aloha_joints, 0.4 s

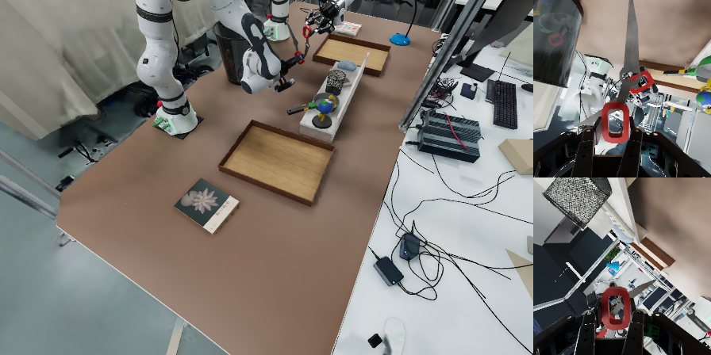R joints 26 17 13 -142 143 111 -34, 393 -23 211, 29 96 -1, -69 20 -70, 40. L joints 14 9 -43 -129 -81 113 -66, 388 73 304, -28 -92 -28, 93 -20 -30, 40. Camera 839 -1129 866, -29 49 -82, 87 49 -1
[0.252, 0.161, -0.756, -2.246, -1.415, 1.976, -1.153, 0.46, 0.459, 0.301, 0.230, -2.471, 2.502, 1.933, -0.598, 0.46]

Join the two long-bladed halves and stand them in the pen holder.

[0.250, 0.266, -0.756, -2.181, -1.497, 1.919, -1.365, 0.01, 0.467, 0.309, 0.229, -2.470, 2.521, 1.929, -0.623, 0.01]
